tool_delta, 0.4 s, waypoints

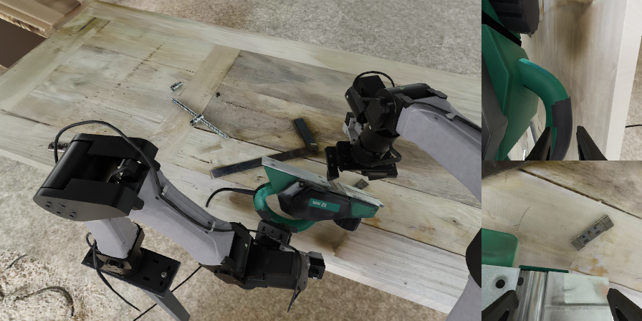R 245 583 377, -2 99 11, 100 2 0, 92. L 93 664 274, 47 61 64, -20 78 -59, 27. Camera 705, 0 81 58, 100 0 0

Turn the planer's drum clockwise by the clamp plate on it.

R493499515499495501501 L493505503498498502499
